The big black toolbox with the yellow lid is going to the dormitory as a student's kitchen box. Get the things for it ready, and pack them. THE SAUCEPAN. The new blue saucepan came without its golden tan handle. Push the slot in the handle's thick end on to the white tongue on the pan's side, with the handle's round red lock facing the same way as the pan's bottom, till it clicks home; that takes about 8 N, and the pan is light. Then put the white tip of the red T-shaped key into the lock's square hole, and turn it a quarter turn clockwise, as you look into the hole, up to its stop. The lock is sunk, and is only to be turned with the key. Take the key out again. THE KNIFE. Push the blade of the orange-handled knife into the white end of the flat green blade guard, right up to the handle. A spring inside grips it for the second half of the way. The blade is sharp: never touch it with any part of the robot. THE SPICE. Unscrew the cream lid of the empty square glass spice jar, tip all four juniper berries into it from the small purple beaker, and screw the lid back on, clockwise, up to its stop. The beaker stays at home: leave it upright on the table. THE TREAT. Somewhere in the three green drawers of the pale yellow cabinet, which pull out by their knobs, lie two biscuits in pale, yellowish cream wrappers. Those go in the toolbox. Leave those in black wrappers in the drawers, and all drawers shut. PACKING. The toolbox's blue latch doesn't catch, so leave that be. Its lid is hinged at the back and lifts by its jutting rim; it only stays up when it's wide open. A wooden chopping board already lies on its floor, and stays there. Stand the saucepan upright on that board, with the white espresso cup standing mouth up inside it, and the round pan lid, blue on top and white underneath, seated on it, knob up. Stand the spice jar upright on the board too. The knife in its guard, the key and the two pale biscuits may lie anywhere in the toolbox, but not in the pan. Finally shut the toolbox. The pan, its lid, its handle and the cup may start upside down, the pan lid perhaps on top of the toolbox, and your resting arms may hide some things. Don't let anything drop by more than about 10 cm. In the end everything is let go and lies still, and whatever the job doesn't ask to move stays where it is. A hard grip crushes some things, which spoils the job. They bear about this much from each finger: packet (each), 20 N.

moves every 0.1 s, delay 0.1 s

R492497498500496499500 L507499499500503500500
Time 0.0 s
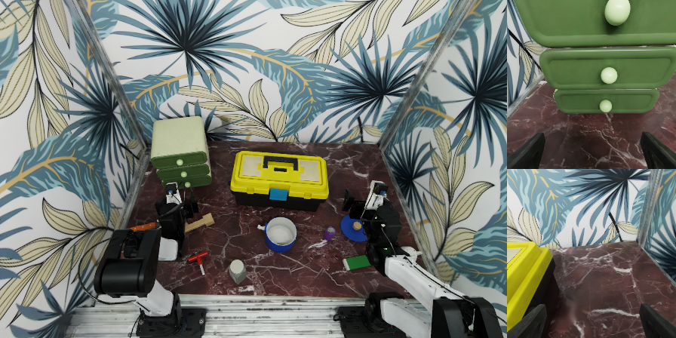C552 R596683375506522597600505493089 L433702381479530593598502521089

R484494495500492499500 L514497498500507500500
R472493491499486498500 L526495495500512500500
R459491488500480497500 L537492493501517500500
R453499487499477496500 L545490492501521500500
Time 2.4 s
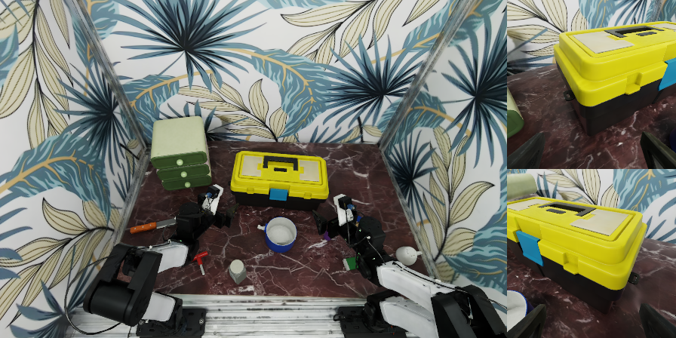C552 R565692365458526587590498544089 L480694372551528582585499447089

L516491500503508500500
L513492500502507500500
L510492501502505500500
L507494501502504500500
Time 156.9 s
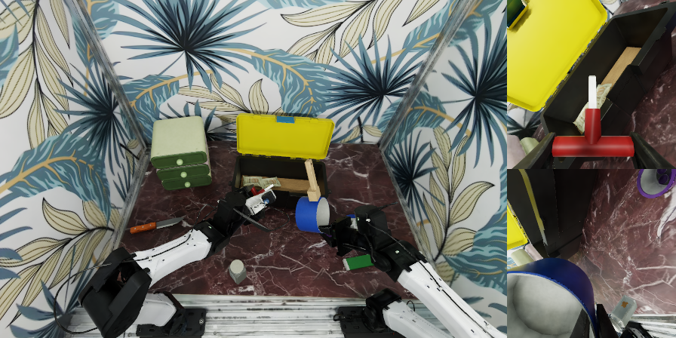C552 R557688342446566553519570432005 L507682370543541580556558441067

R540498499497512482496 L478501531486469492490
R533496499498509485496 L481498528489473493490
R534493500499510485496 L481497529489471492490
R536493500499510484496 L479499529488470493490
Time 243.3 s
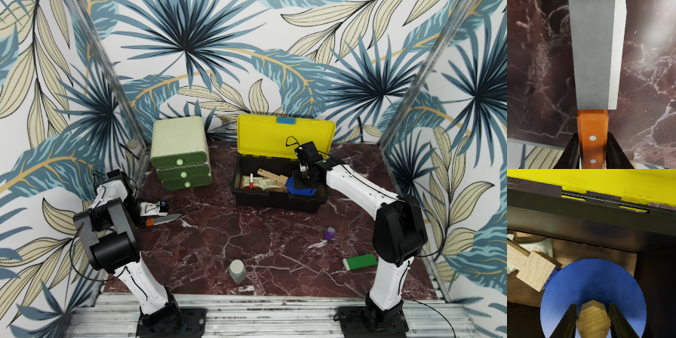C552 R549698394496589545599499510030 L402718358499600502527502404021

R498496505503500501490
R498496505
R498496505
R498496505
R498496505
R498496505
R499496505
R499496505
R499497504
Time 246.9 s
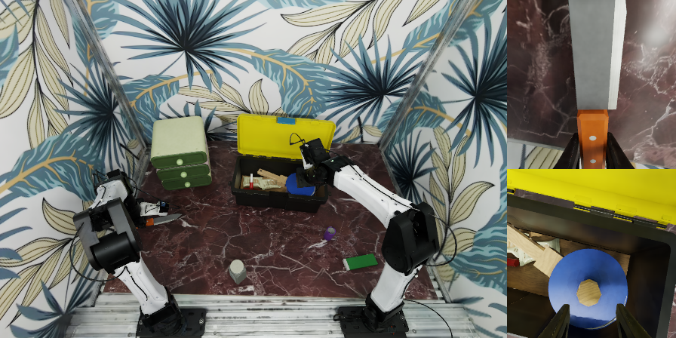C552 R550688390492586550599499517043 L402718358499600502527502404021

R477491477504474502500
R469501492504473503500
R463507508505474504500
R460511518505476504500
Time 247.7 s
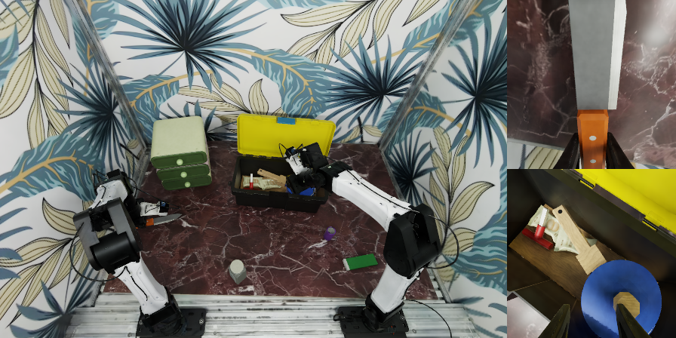C552 R538691391473583548585497553043 L402718358499600502527502404021

R462508532506485505500
R463512531504485505500
R468510525503487504500
R471511522503484504500
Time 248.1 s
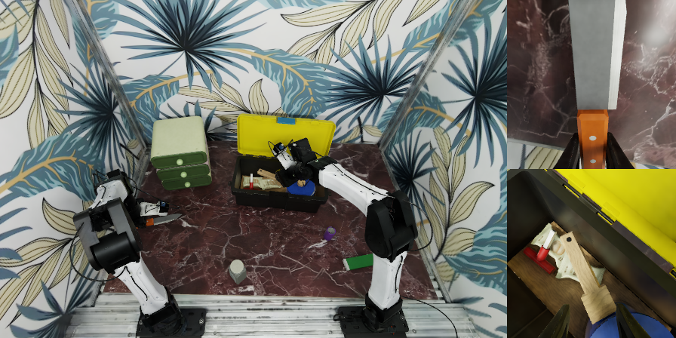C552 R528696401465581548578496562043 L402718358499600502527502404021

R474512519502482504500
R477513513501478504500
R480514507500475504500
R487513501500476503500
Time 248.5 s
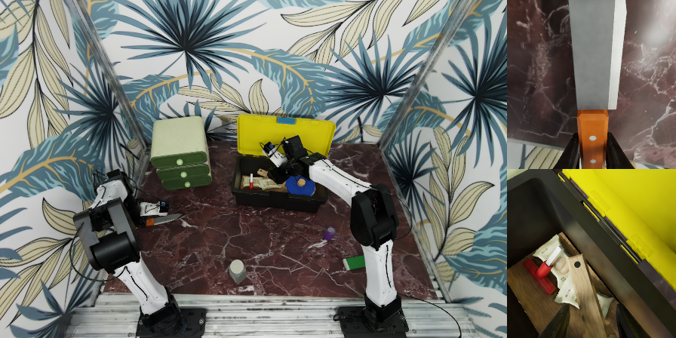C552 R521701407457579544567495574043 L402718358499600502527502404021

R491512498499477503500
R492511494498481502500
R492510493498485503500
R494507492497490503500
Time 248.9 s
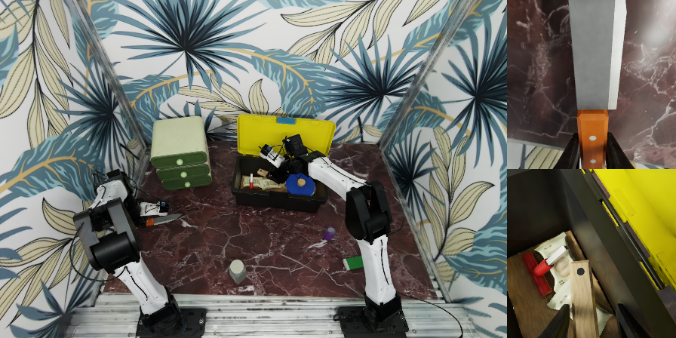C552 R519705409450578536553494585043 L402718358499600502527502404021

R495504492497493503500
R497503494497495503500
R498503494496497502500
R498503495496497502473
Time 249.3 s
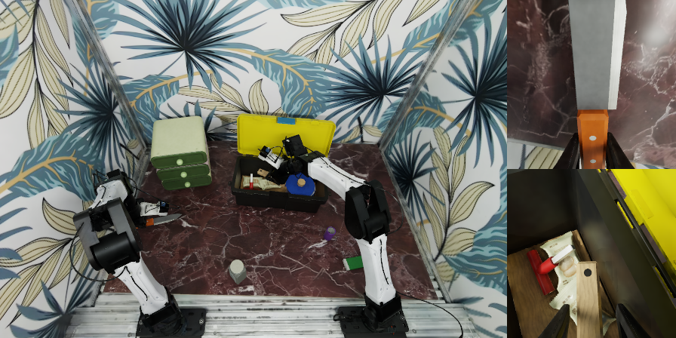C552 R519706408448578534548494588043 L402718358499600502527502404021

R498503495496498502473
R498502496497498502486
R499502497497499502495
R499502497498499501495
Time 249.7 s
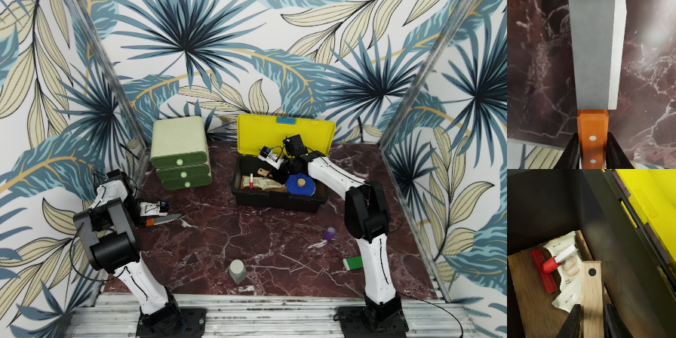C552 R518706408446578532547496588023 L402718358499600502527502404021

R499503497498500500495
R499503496499498500505
R498502495499497500500
R497503494499494500500
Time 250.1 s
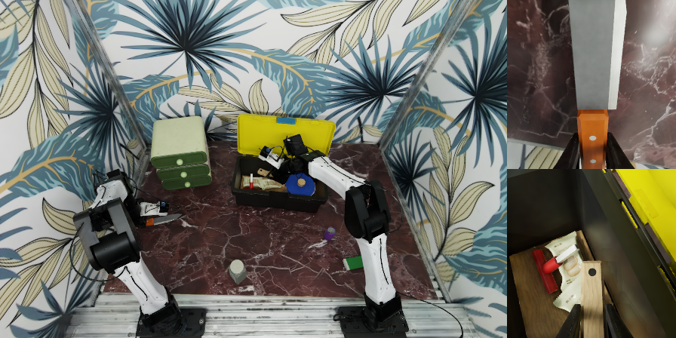C552 R518706408445578531546497589023 L402718358499600502527502404021

R496503492499492499500
R496503491499490499500
R496503489499488499500
R495503488499487500500
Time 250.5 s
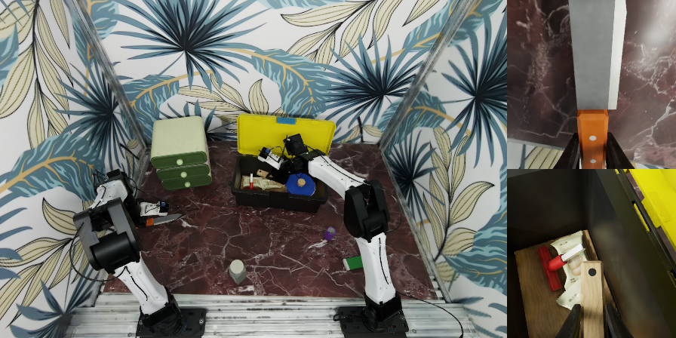C552 R518706406443578527540496592023 L402718358499600502527502404021

R495503488499487500500
R495503488499487500500
R496503489499488499500
R496503490499489500500
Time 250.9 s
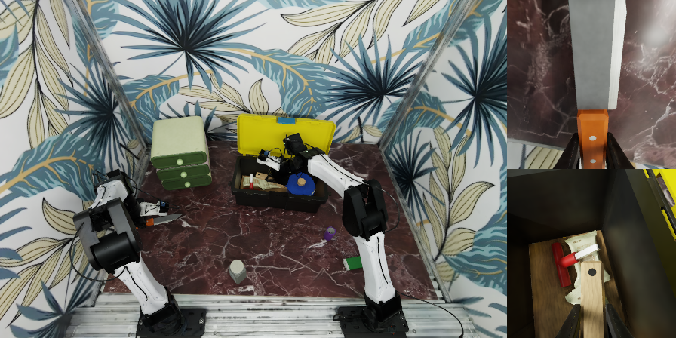C552 R516706404441578520529497596023 L402718358499600502527502404021

R496502492499491500500
R497502494500493500500
R497502496500496500500
R498502497
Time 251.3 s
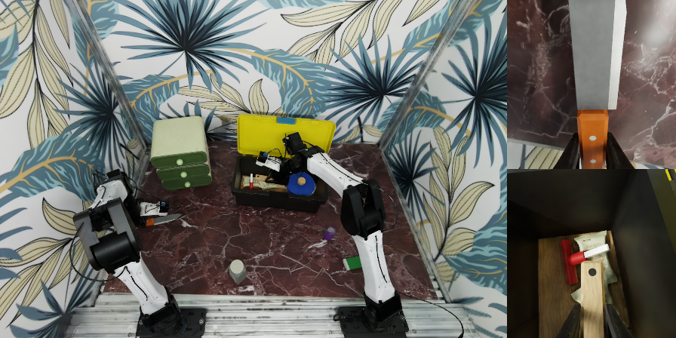C552 R516706402440578515521498598023 L402718358499600502527502404021

R498502498
R498502499
R499502499
R500502499500499500521
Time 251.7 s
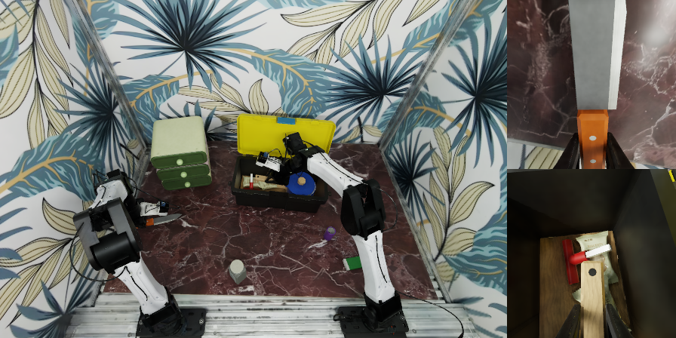C552 R516706402439578515520498598023 L402718358499600502527502404021

R500502499500500500521
R500502500500500500513
hold
hold
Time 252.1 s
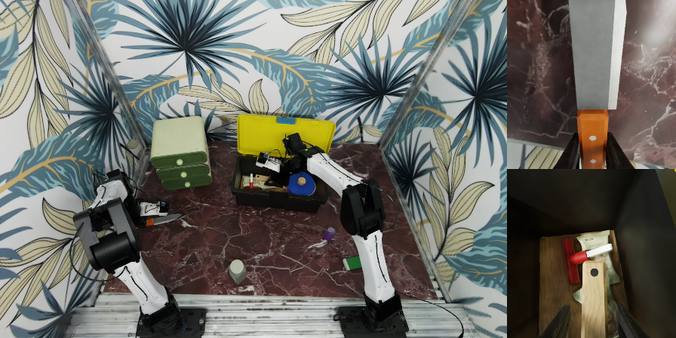C552 R516707402439578514520498598042 L402718358499600502527502404021

hold
R500496500500504500500
R501494500500507500500
R502488500500513500500
R503478501502519500500
R503466502504524501500
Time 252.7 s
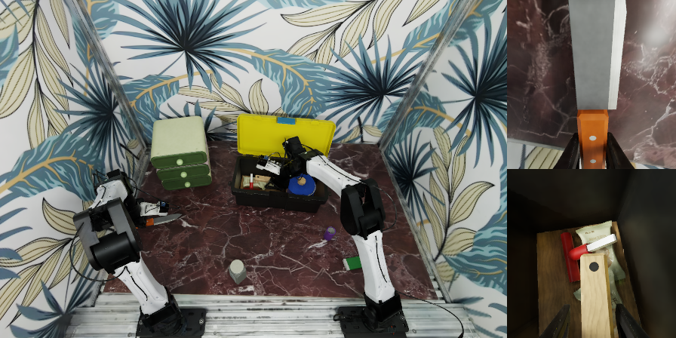C552 R517711401441579514525502597042 L402718358499600502527502404021

R504459502505527501500
R502463505506521501500
R501470507506514501500
R501477508505509501500
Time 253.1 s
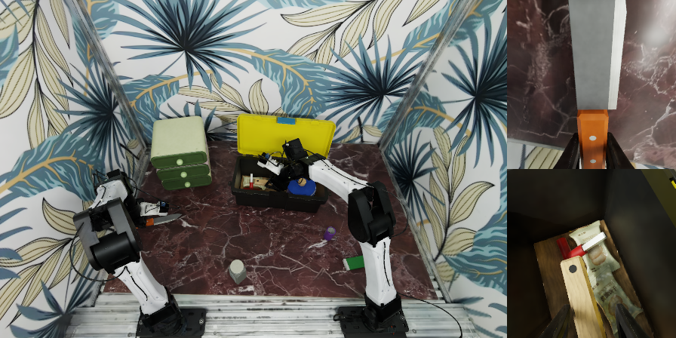C552 R518706399445580525543501590042 L402718358499600502527502404021

R502482506504506501500
R502482505504505500500
R502481505505504500500
R501482504505503500500
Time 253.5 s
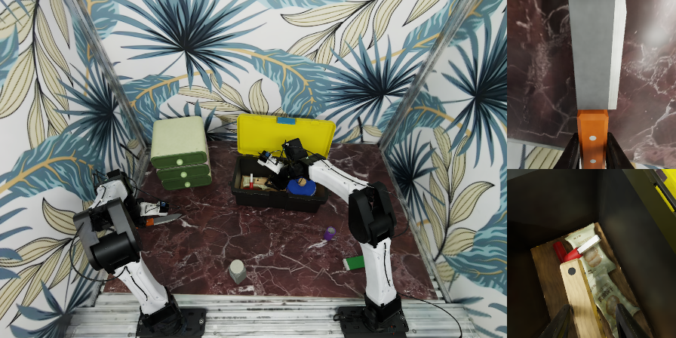C552 R518705400446580528547501588042 L402718358499600502527502404021

R500484503504502501500
R499490501
R498499500
R499504499
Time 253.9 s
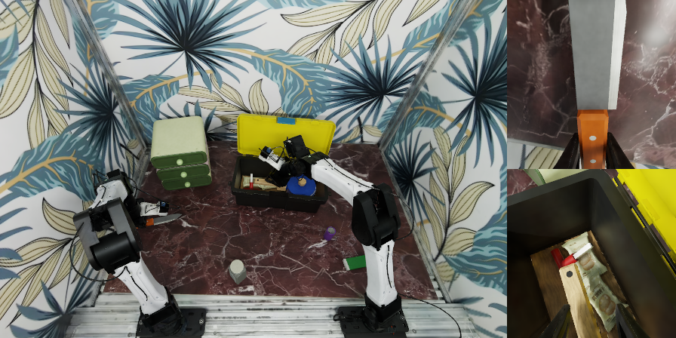C552 R518700401446578533549497587042 L402718358499600502527502404021

R499504498
R500504499
R500504499
R500504499
R500503499
R500503499
R500503499
R500503499
R499503499
R499502499
R499502500
R499502500
R500502500
hold
R504495495499506500500
R508489491499513500500
R518476485498519500500
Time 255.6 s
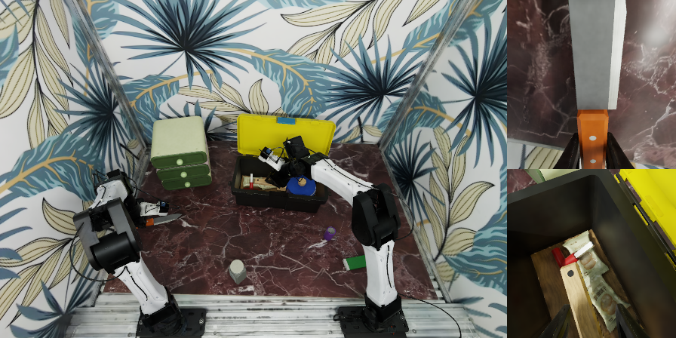C552 R518702400447579532551499586042 L402718358499600502527502404021

R525456484501523500500
R533442485503526500500
R540444484501527499500
R543457485498529497500
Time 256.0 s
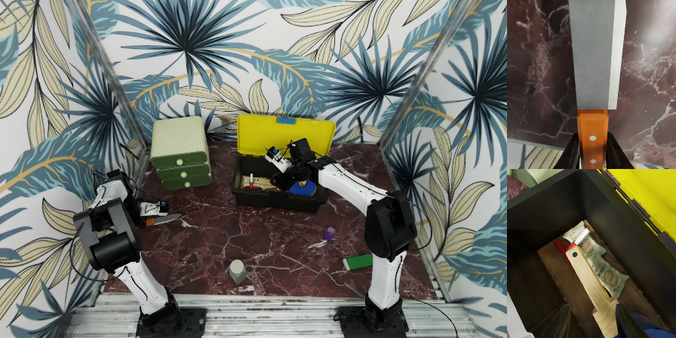C552 R524692394454579540566501575042 L402718358499600502527502404021

R545470486496529496500
R545483490494530495500
R545489493494531495500
R543494499495531495500
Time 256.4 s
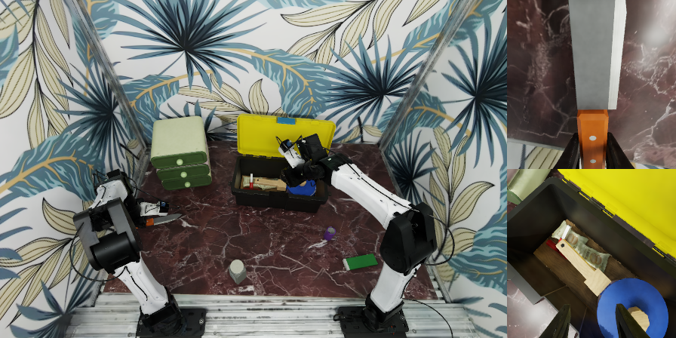C552 R534683391466582546582502557042 L402718358499600502527502404021

R541495504497531496500
R536497509499528496500
R531497513500525497500
R525499515501521497500
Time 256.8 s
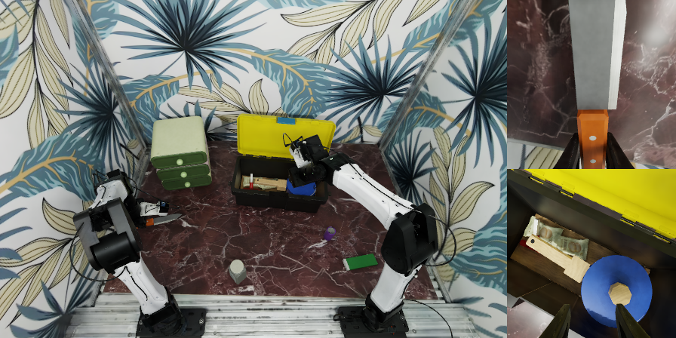C552 R542685390480586547593502535042 L402718358499600502527502404021

R520500515501517497500
R517502514501514497500
R515502512501512497500
R514501513501511497500
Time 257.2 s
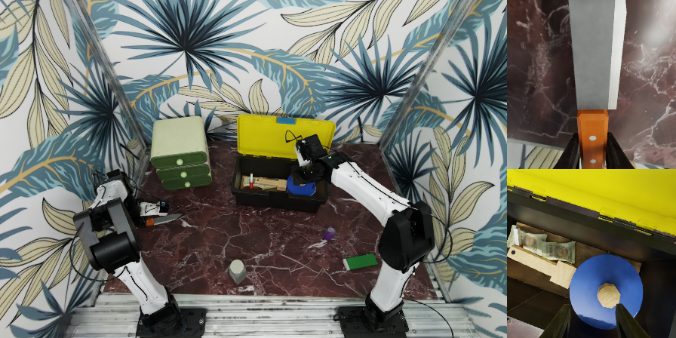C552 R545687393487587548597501523042 L402718358499600502527502404021

R514500514502510497500
R514501514502510497500
R513499512502509497500
R512496510502507498500
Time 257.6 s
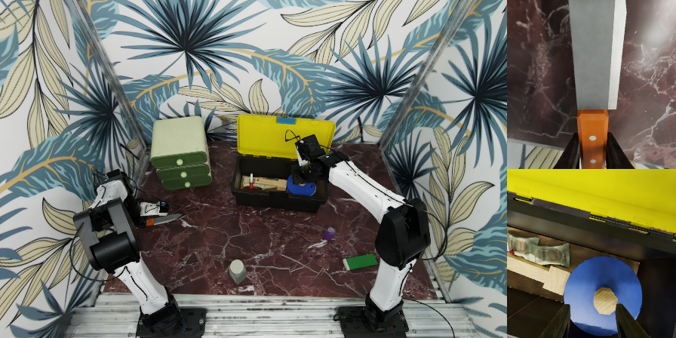C552 R546690394491587548598501518042 L402718358499600502527502404021

R511494509503506498500
R511493508503505498500
R510494508503504497500
R510493508503504497500
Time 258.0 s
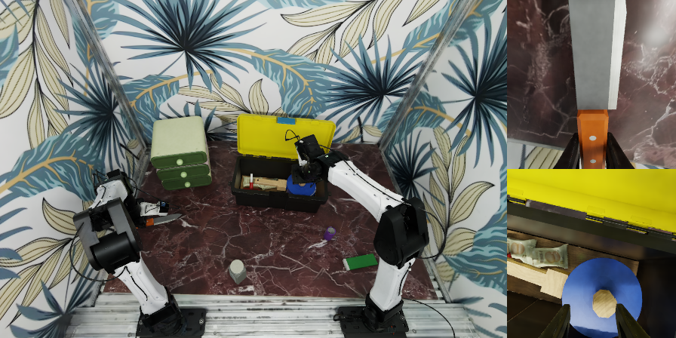C552 R546690395492587548599501516042 L402718358499600502527502404021

R509494507502504498500
R506497504501503499500
R503501501
R501503499
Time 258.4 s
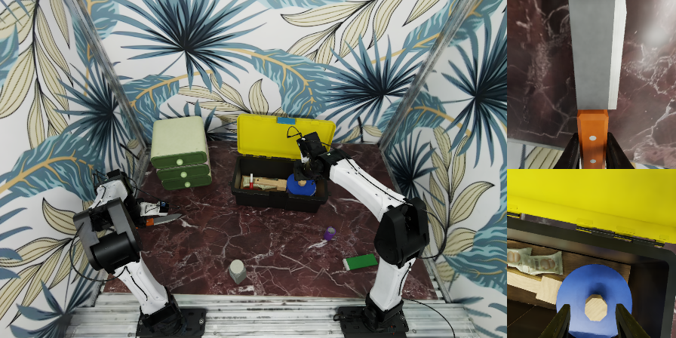C552 R548688397495586551599499512042 L402718358499600502527502404021

R500502499
hold
hold
hold
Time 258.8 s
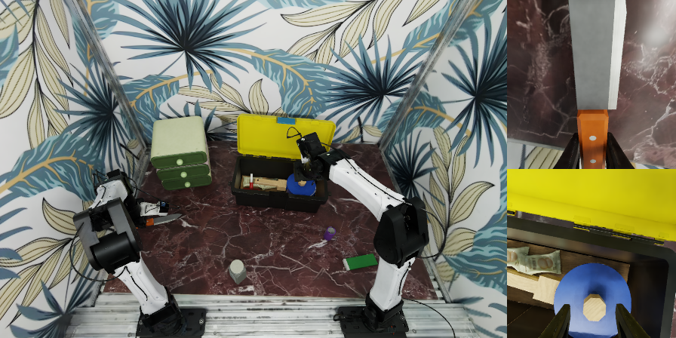C552 R549689397496587550599498512042 L402718358499600502527502404021

hold
R500506498
R501512496
R501521495
R502528493
R500517497
R499512500504499502500
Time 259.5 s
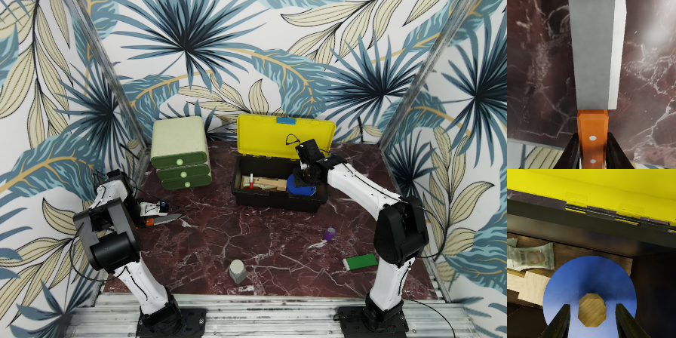C552 R550697395497588547599497512042 L402718358499600502527502404021

R497508503505499502500
R498507501504499502500
R498504501503499502500
R498502501503499502500
